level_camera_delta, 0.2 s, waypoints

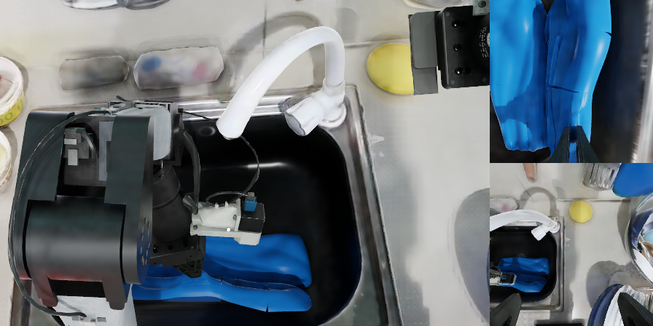R 208 511 369, -3 88 48, 100 -1 8, 92. L -68 849 271, 25 90 -37, 3 -38 -92, 8. Camera 971, 0 89 45, 100 0 0

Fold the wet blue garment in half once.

R500500500 L495510520498501500492
